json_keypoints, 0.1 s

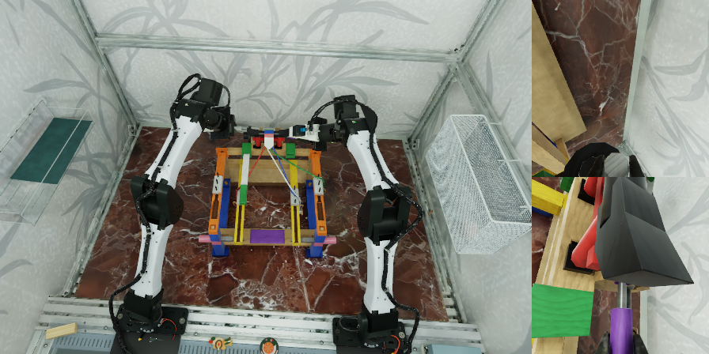R 534 -91 214, 34 75 -56, 83 5 56, 15. L 557 121 215, 52 -35 -78, 84 4 54, 16. Camera -155 -23 967, 57 3 -82, 6 -100 0
{"right": {"points": [493.1, -181.2, 282.2, 519.9, -91.9, 204.7, 548.5, -90.2, 224.2]}, "left": {"points": [494.4, 163.2, 308.4, 571.8, 122.1, 224.5, 542.0, 120.7, 205.3]}}

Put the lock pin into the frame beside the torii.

{"right": {"points": [494.3, -176.9, 283.3, 523.8, -87.9, 206.9, 548.5, -86.7, 223.7]}, "left": {"points": [494.6, 163.2, 308.2, 570.8, 122.1, 223.6, 543.3, 120.7, 205.8]}}
